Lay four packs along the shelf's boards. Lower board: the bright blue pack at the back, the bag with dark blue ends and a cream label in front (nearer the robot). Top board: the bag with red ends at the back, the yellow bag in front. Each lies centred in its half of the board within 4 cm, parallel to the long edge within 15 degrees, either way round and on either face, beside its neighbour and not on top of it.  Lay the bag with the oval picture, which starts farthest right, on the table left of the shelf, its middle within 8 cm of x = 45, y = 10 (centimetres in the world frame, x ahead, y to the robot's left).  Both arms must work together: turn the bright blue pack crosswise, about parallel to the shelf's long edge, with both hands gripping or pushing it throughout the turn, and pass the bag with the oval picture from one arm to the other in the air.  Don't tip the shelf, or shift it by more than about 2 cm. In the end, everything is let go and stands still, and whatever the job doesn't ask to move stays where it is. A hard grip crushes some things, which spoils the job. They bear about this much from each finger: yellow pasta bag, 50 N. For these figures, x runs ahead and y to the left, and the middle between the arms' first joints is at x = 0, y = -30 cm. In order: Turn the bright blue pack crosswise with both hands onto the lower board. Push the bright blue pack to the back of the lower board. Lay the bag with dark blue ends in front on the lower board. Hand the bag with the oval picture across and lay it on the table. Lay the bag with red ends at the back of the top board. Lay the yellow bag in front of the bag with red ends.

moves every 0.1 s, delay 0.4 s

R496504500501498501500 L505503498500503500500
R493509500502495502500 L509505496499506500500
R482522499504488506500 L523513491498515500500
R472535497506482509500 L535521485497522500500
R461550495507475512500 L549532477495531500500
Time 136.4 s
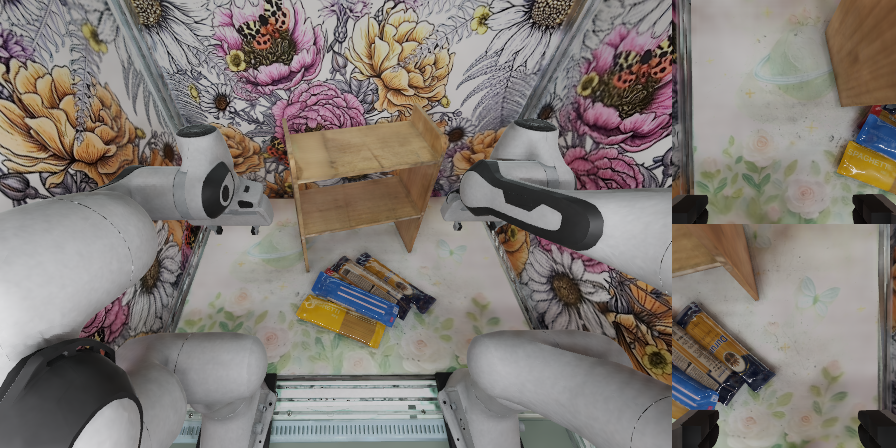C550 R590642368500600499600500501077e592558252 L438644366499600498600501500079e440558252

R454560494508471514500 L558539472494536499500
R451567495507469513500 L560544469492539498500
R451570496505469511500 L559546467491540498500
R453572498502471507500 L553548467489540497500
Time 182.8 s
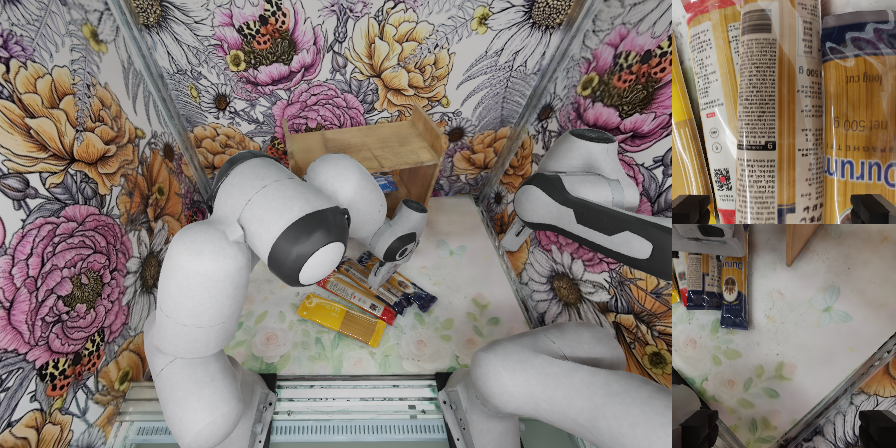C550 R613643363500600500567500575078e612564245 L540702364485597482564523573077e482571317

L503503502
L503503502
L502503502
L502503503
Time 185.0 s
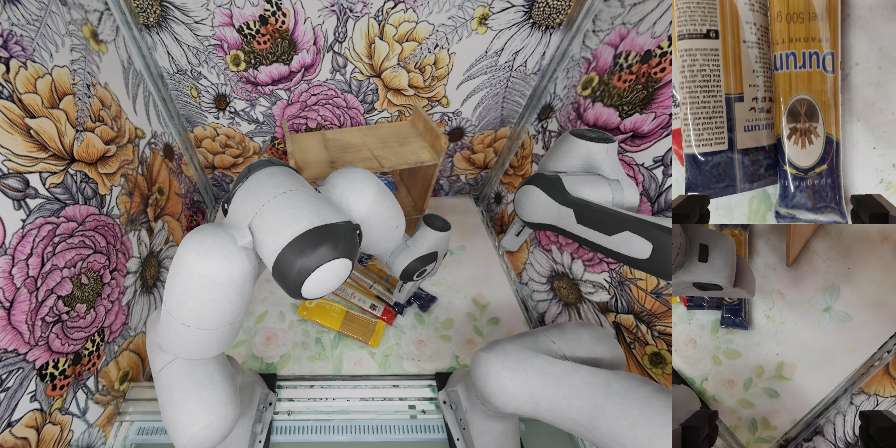C550 R613643363500600500567500575078e612564245 L562701356501600493570504572077e486573314

L512531503499497501500
L511528503499497501500
L511523503500497501500
L511522503
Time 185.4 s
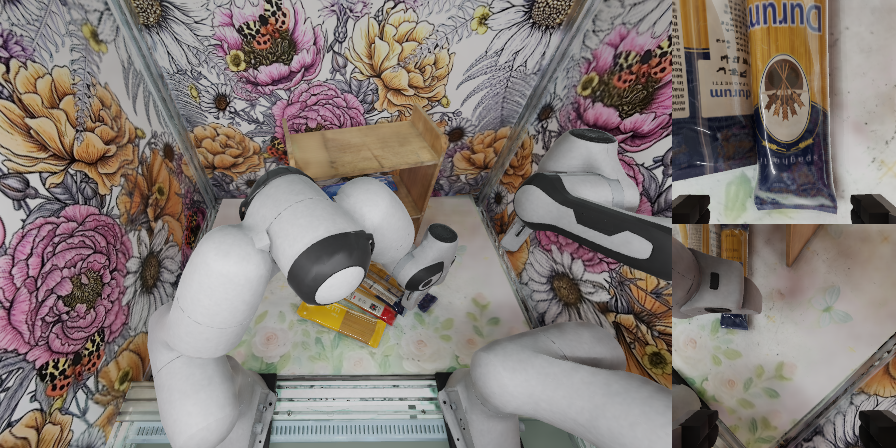C550 R613643363500600500567500575078e612564245 L569706354505600495570499571077e491577315

L511521503
L511520503
L510520503
L510520502
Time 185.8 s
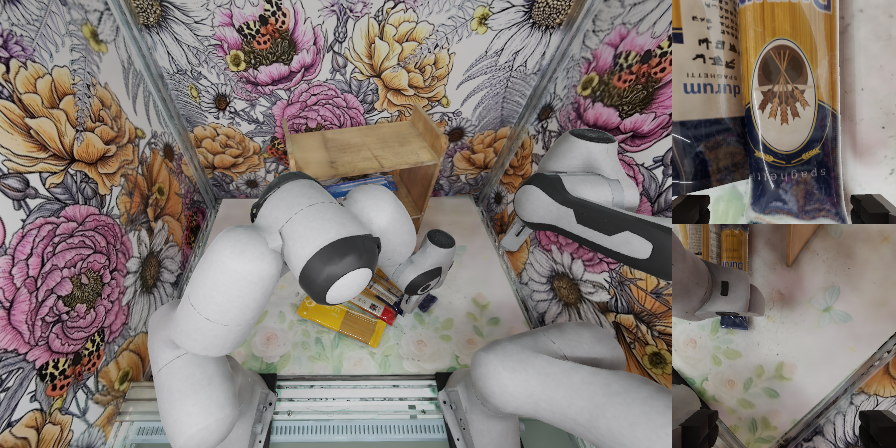C550 R613643363500600500567500575078e612564245 L569712354505600495570500571077e493581316

L510520502
L510519502
L509518502
L509516501
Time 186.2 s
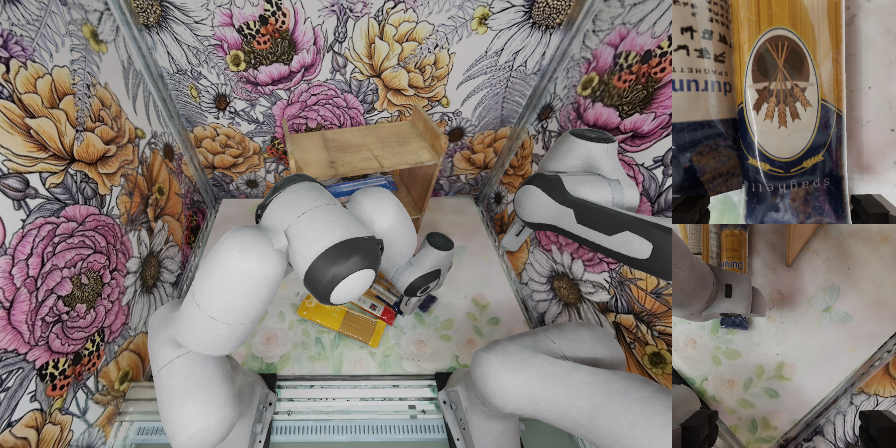C550 R613643363500600500567500575078e612564245 L569714354505600495570500572077e494582317

L508515501
L508513501
L508512501
L509512501
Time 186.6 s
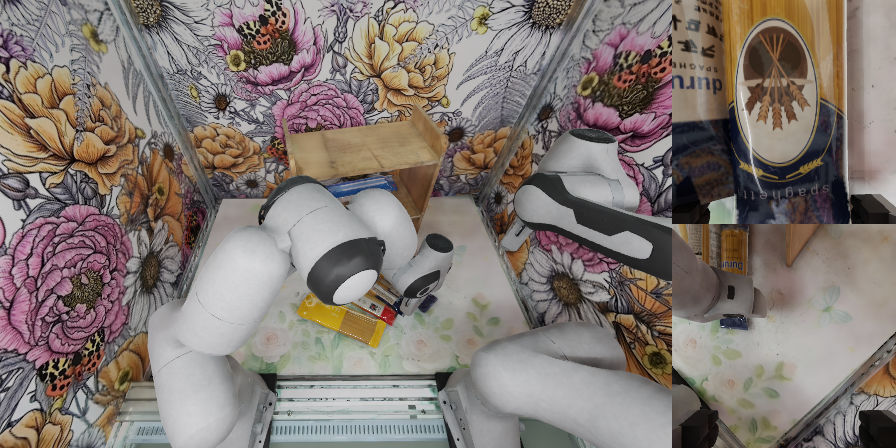C550 R613643363500600500567500575078e612564245 L570716354505600495570499572077e495584317

L509512501
L509512501
L509512501
L509512501
L508511501
L506508501
L503504502
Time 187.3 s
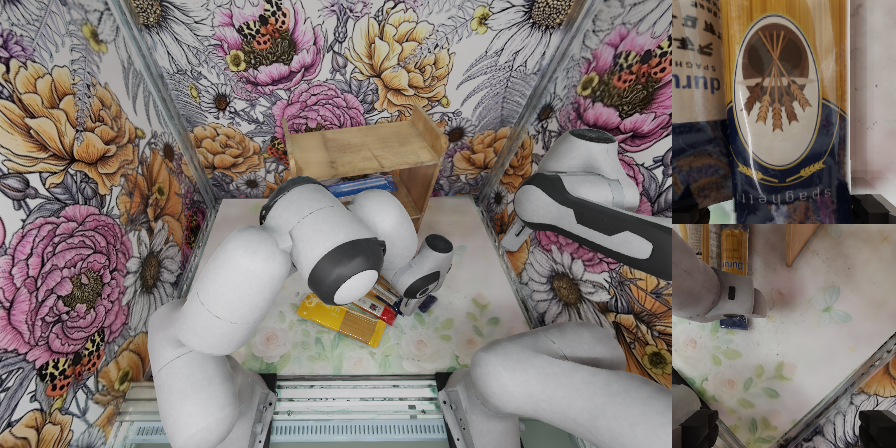C550 R613643363500600500567500575078e612564245 L570717354505600495570500572077e496584318

L500500502
L498497502
L497497501
L497498499
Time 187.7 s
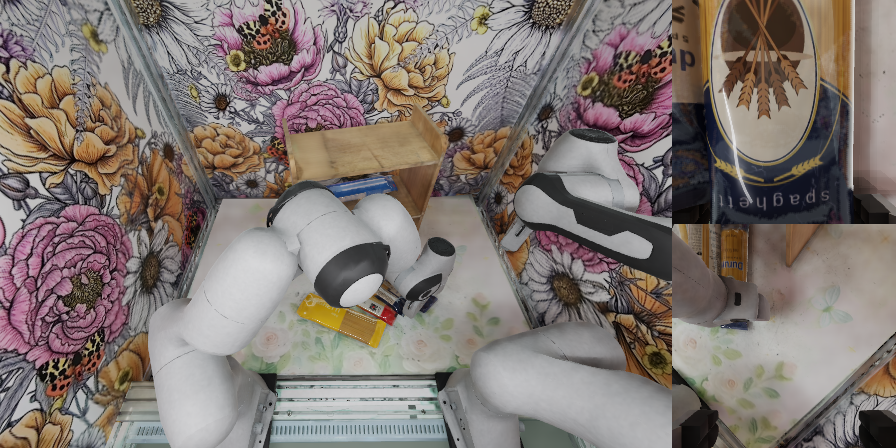C550 R613643363500600500567500575078e612564245 L572720354505600495568500573077e498587318

L497498499
L498498498
L498498498
L498498498
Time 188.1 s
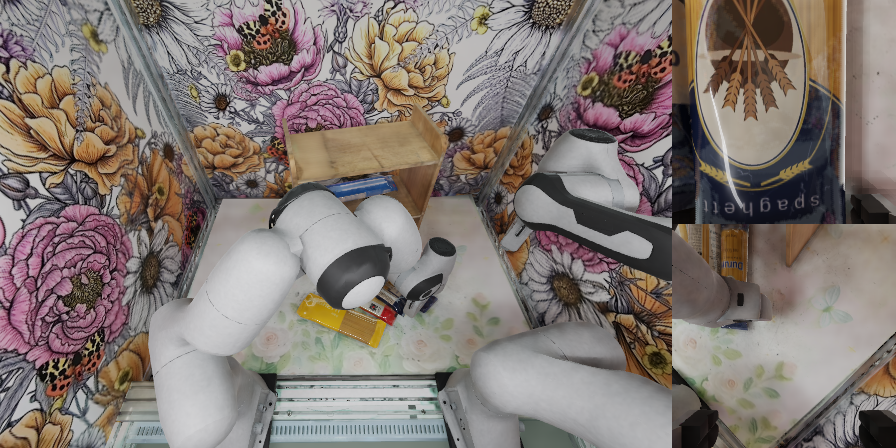C550 R613643363500600500567500575078e612564245 L573720355505600496568499573077e498588318

L498498498
L498498498
L498498498499500500494
L498498498499500500494
L498498499499500500489
L498498499499501500489
L498498499499501500489
L498498499499501500489
L498498499499501500489
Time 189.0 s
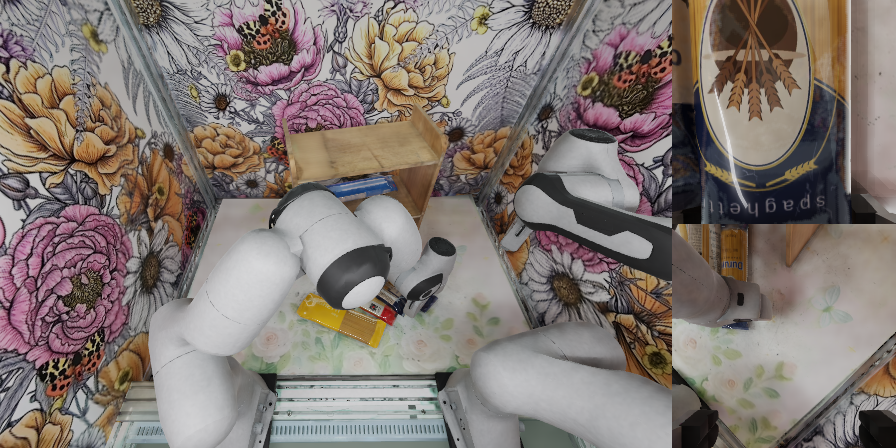C550 R613643363500600500567500575078e612564245 L572720355505600496568500574066e498588318

L498498499499501500489
L498498499499501500489
L498498499499501500494
L498498499499501500494
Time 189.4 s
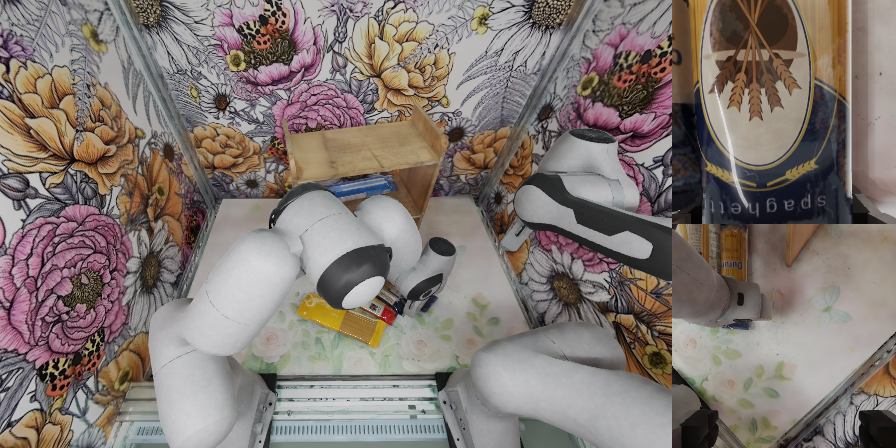C550 R613643363500600500567500575078e612564245 L572720355505600496568500574058e498588318

L501497503499501500494
L504497506500501500504
L510497512
L516496518
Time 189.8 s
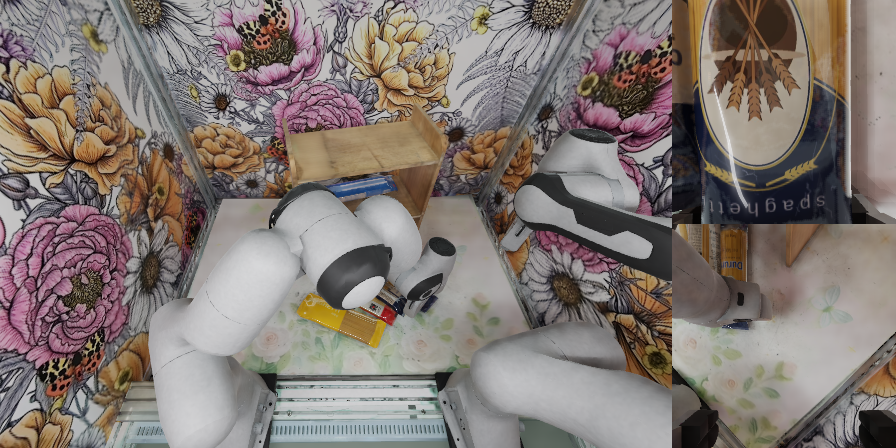C550 R613643363500600500567500575078e612564245 L572720355505600496568500574058e498588318

L521496523
L524497525
L519498521
L514500515
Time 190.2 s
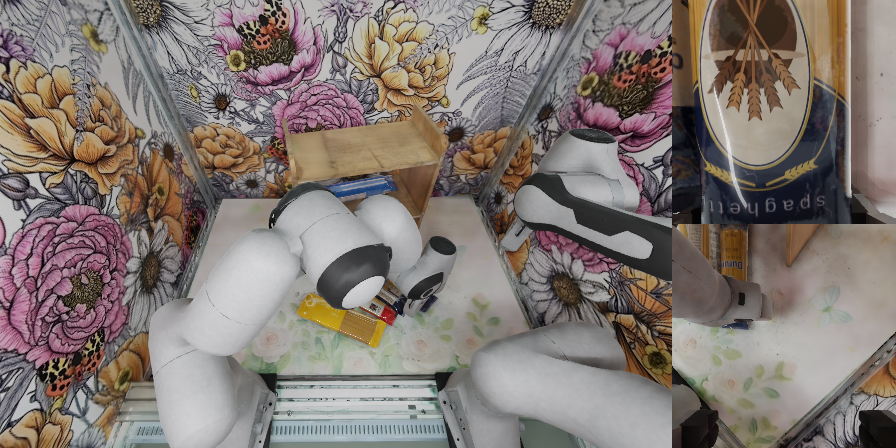C550 R613643363500600500567500575078e612564245 L572720355504600495568502573058e499588318

L510500510501500499521
L507499508501500499521
L506498507501500499515
L504500506
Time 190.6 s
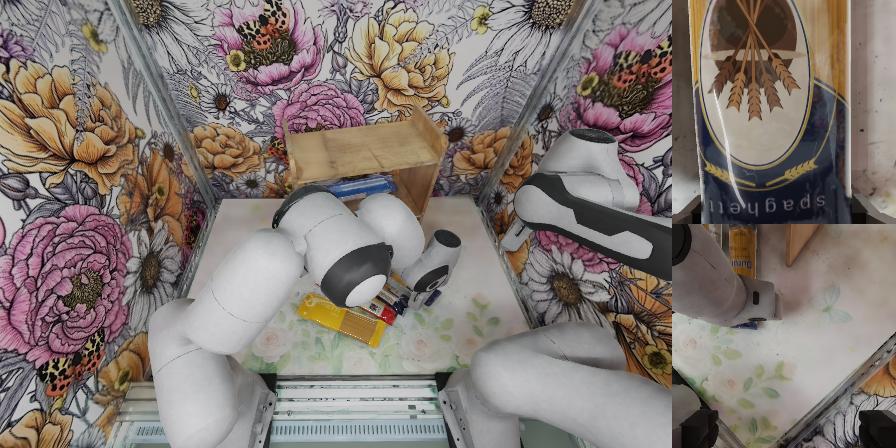C550 R613643363500600500567500575078e612564245 L577719360504600494568502573058e499590320

L503502505
L502502504
L502502504
L502502503
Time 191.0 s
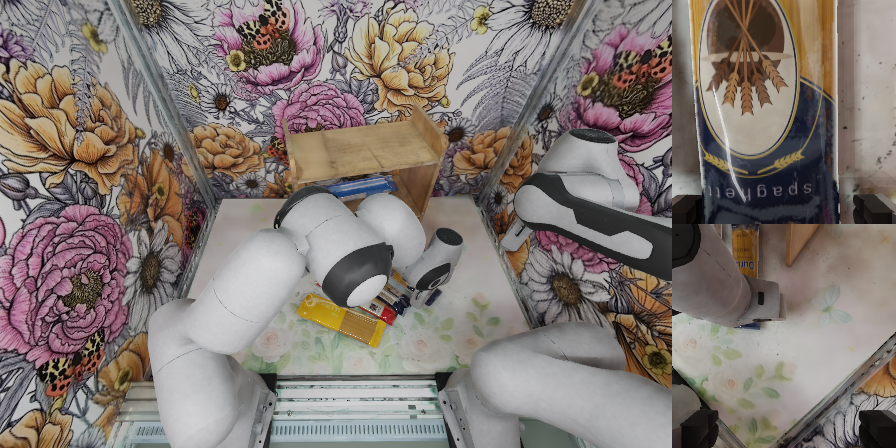C550 R613643363500600500567500575078e612564245 L578719361504600494568501573079e500591320

L502497503
L502492503
L502480503
L501468503
L492461503500500501500
L483458503500500502500
L467466503499500504500
L453475502498500506500
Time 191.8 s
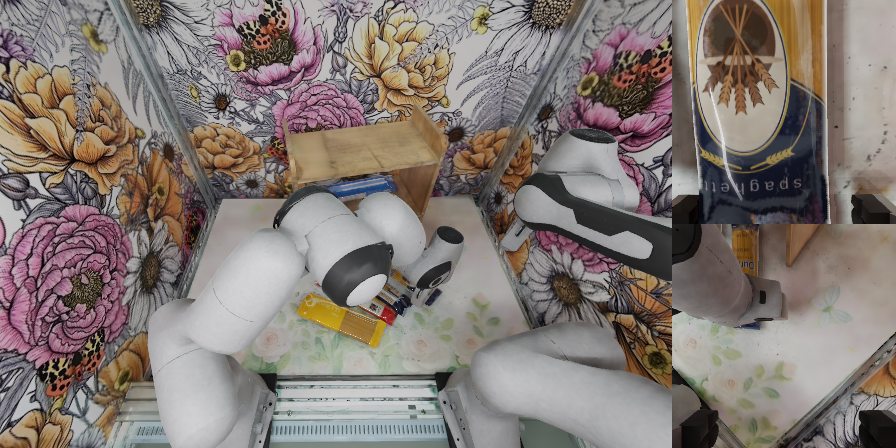C550 R613643363500600500567500575078e612564245 L579717361505600494568501573078e499590320

L454484500498500506500
L450489500497499506500
L448490499497499507500
L450491499498499507500
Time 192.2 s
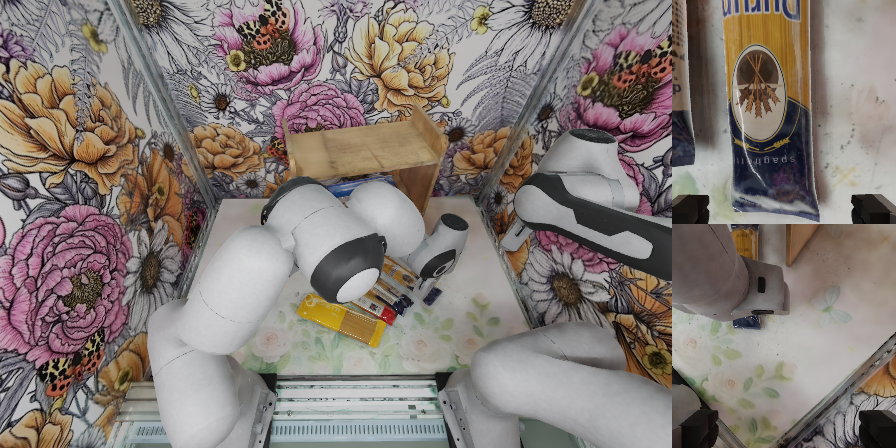C550 R613643363500600500567500575078e612564245 L577707363503600492568504574078e495584319

L451490499498499506500
L455489499498500505500
L459489499499500505500
L466490499499500504500
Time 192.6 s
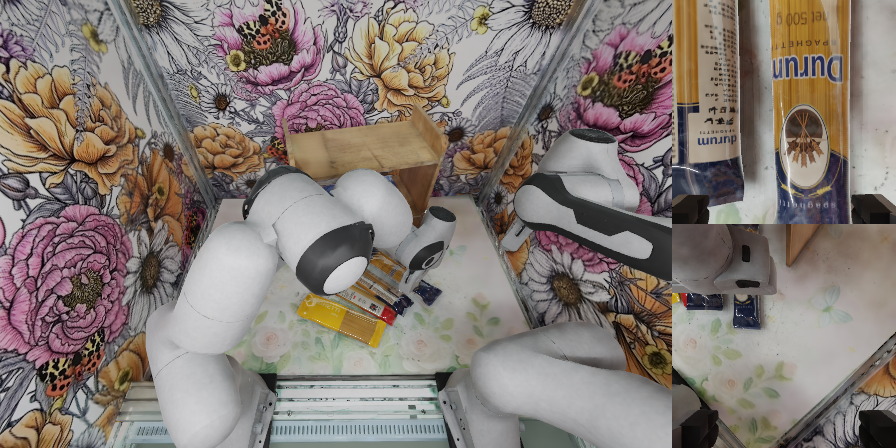C550 R613643363500600500567500575078e612564245 L564705364496599488566512574078e490579319

L471491498500500503500
L475493498500500503500
L478494498
L479494499
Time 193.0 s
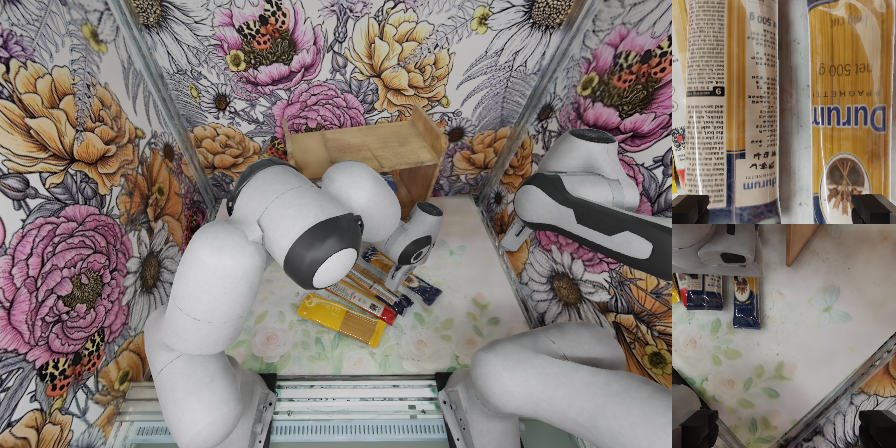C550 R613643363500600500567500575078e612564245 L553703365490598484565518574078e486575318

L480494500501501502500
L483494500
L483494500
L483494500501501502500
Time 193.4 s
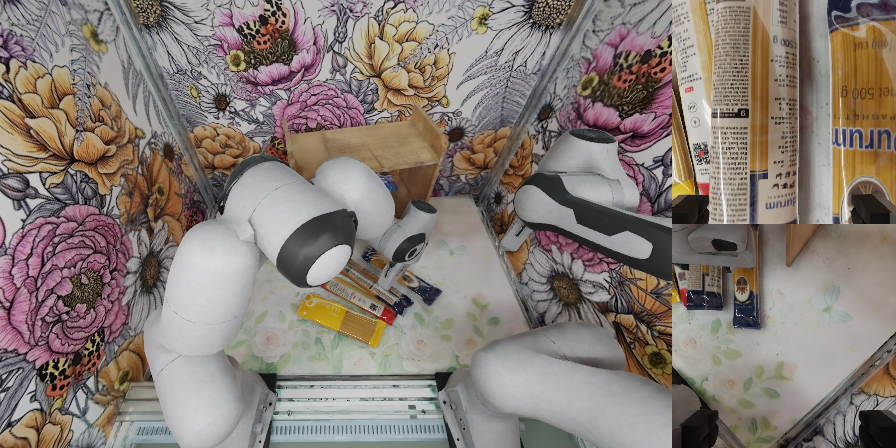C550 R613643363500600500567500575078e612564245 L548702364488598483564521574078e484574318

L484494500
L486494500
L489495500
L490495500
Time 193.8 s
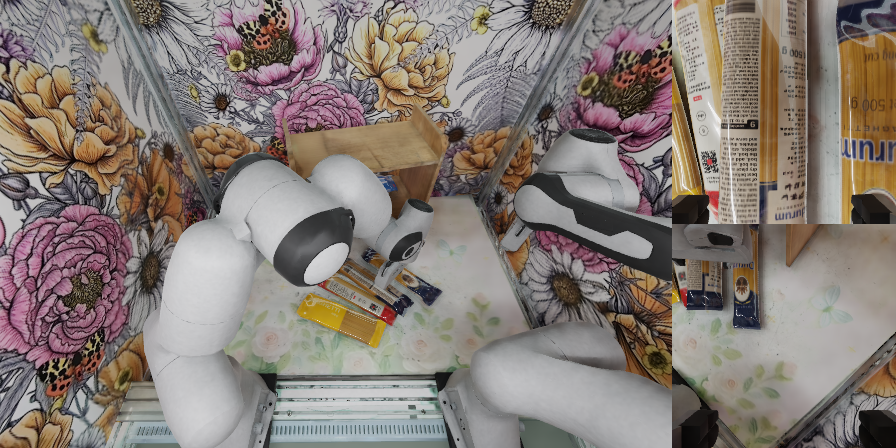C550 R613643363500600500567500575078e612564245 L545702364487597482564523574078e483573318

L490495500
L491495500
L491495500
L491495500
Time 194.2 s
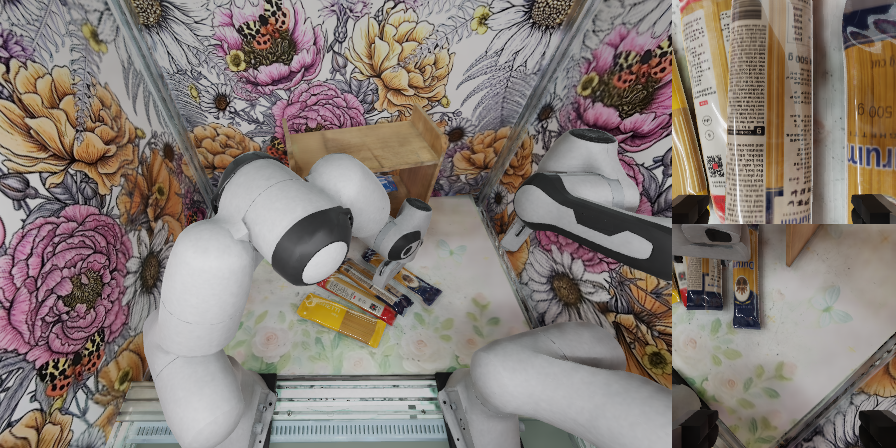C550 R613643363500600500567500575078e612564245 L544702364486597481563524574078e482572318

L491495500
L491495500
L491496500
L493497501
L496499501
L499500501
L500501502
L500502502
L500502502
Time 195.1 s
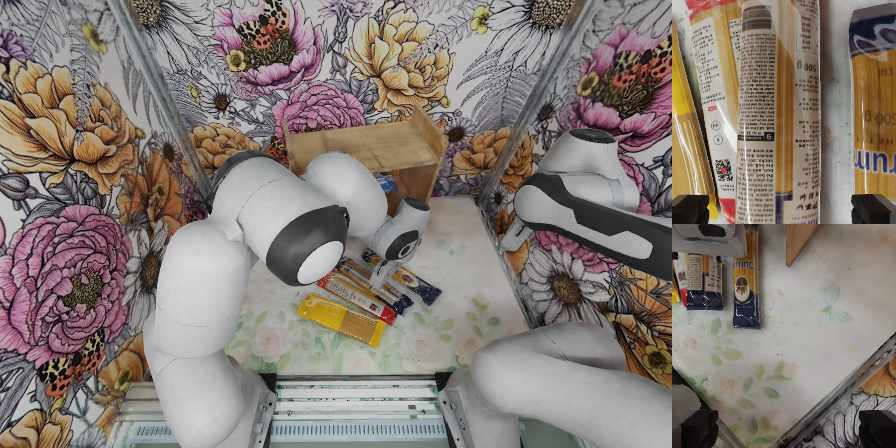C550 R613643363500600500567500575078e612564245 L542700364486597481563524574078e481571317

L500502502
L500502502
L500502502
L501502502
L501502502
L501501501
L501507500
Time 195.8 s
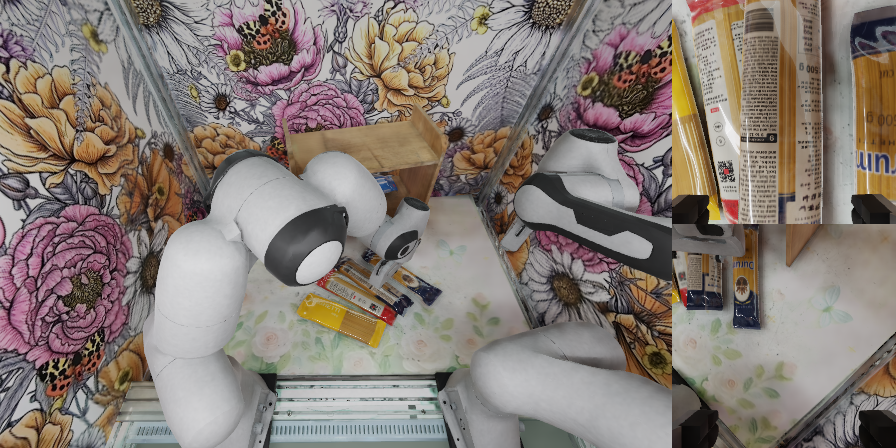C550 R613643363500600500567500575078e612564245 L541700364485597481564524573078e481571317

L500512500
L499522498
L499529498501498500500
L500527499
L501529499
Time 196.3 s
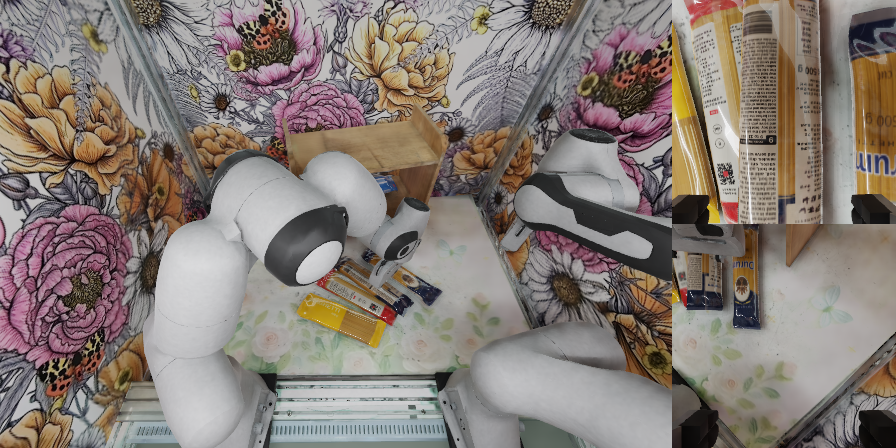C550 R613643363500600500567500575078e612564245 L541700364485597482564523573078e481571317

L503528499
L504523500
L504522499
L505520499
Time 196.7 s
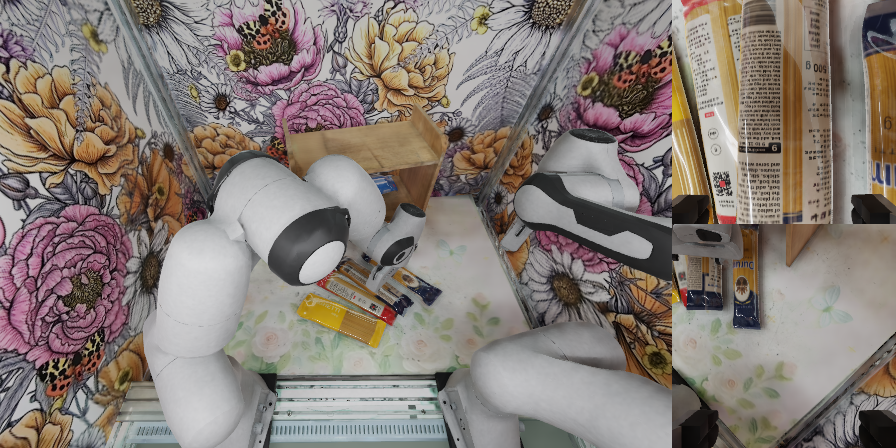C550 R613643363500600500567500575078e612564245 L539705363485597483564523573078e482572317

L505519499
L505519499
L505519499
L506518499
